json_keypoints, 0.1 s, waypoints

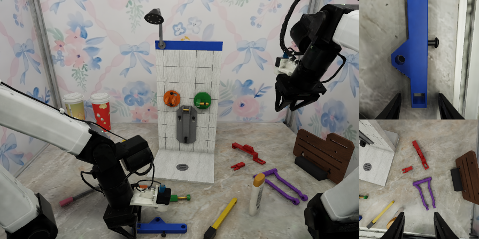R 251 -288 274, 46 6 -88, 11 -99 -1, 39. L 92 119 17, -1 -25 -97, -100 3 1, 50. Camera -317 18 484, 92 -2 -40, -2 -100 1
{"right": {"points": [195.4, -294.3, 380.2, 247.8, -258.1, 274.3, 254.2, -317.1, 273.9]}, "left": {"points": [93.5, 148.9, 133.1, 57.3, 119.6, 17.2, 126.9, 117.7, 16.8]}}

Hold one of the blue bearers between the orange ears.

{"right": {"points": [195.3, -293.9, 380.3, 248.1, -257.4, 274.6, 253.9, -317.1, 273.9]}, "left": {"points": [93.4, 149.5, 133.6, 57.5, 120.1, 17.6, 126.9, 117.9, 17.4]}}
